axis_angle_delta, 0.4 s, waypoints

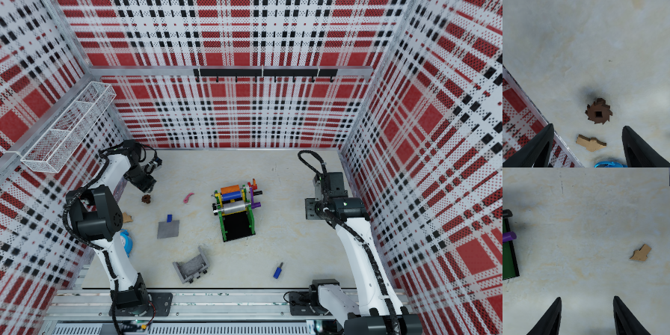R 256 -298 202, 50 1 -87, 1 -100 0, 50. L 431 395 100, 19 14 -97, -51 -83 -22, 67. Camera -124 -71 879, 65 0 -76, 0 -100 0

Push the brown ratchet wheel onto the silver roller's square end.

right position: 0.0 0.0 0.0; rotation: -0.56 -0.82 0.08 0.2; gripper: 5.1
left position: -1.5 -0.3 -1.4; rotation: 0.24 0.79 -0.57 25.4
